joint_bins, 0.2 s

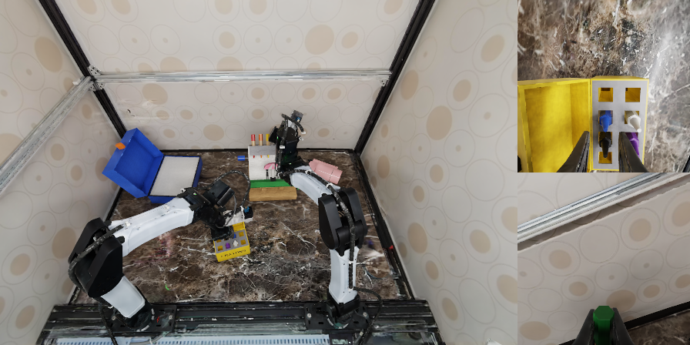R joints 21 115 89 25 27 21, 592 -165 314, 99 -11 -2, -11 -93 -35, 15. L joints -42 96 70 -48 11 33, 248 40 118, 8 -33 -94, -97 -24 -1, 27. Camera -127 -55 897, 64 -1 -77, -1 -100 0

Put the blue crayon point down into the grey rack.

129 130 124 134 129 128 0 126 133 124 138 127 126 70
